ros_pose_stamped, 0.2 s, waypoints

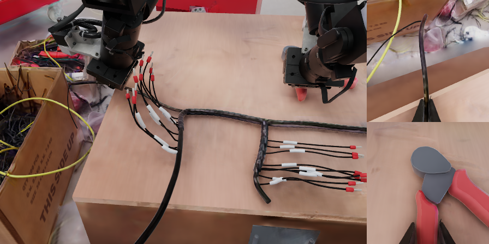R 512 -191 19, 72 -6 -69, -7 -100 1, 27. L 475 181 19, 37 29 -88, 91 -31 28, 4. Camera -38 25 379, 74 3 -67, 4 -100 0
right_pose: {position: {x: 0.5118, y: -0.1908, z: 0.0189}, orientation: {x: 0.919, y: -0.033, z: 0.393, w: 0.019}}
right_gripper: {position: 0.0269}
left_pose: {position: {x: 0.4752, y: 0.1814, z: 0.0186}, orientation: {x: -0.772, y: -0.588, z: -0.242, w: 0.001}}
left_gripper: {position: 0.0042}

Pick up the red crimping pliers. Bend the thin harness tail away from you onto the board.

right_pose: {position: {x: 0.5107, y: -0.1898, z: 0.0229}, orientation: {x: 0.919, y: -0.030, z: 0.392, w: 0.013}}
right_gripper: {position: 0.0000}
left_pose: {position: {x: 0.4750, y: 0.1874, z: 0.0159}, orientation: {x: -0.774, y: -0.586, z: -0.238, w: 0.002}}
left_gripper: {position: 0.0000}
